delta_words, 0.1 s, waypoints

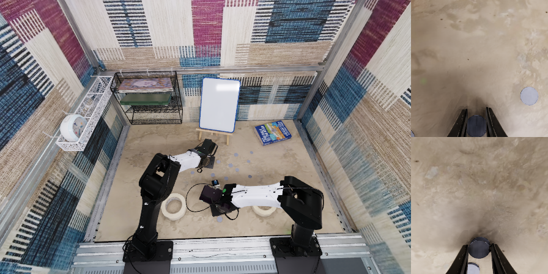R 49 886 286, -7 98 19, 96 1 27, 24. L -10 894 548, 13 87 48, 97 -1 -25, 23. Camera 908, -1 78 63, 100 2 0

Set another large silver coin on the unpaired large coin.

R right 2 down 4 near 2 tipaway 0 close 11 L right 1 down 1 away 2 tipaway 0 close 1
